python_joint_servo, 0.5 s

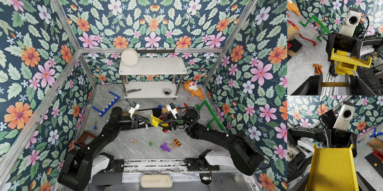R joints 31 74 27 50 -62 39, 196 -20 255, -4 100 2, 80 4 -59, 68. L joints -21 64 28 26 65 -40, 210 62 246, 6 -99 -9, -65 -11 75, 65. Camera -125 84 908, 63 -1 -78, -2 -100 0
right.servo_j([0.538, 1.286, 0.472, 0.876, -1.077, 0.681])
right.gripper.move(0.068)
left.servo_j([-0.359, 1.122, 0.487, 0.462, 1.142, -0.691])
left.gripper.move(0.065)

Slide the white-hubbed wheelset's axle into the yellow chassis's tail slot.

right.gripper.move(0.051)
left.servo_j([-0.403, 1.117, 0.467, 0.650, 1.132, -0.631])
left.gripper.move(0.049)
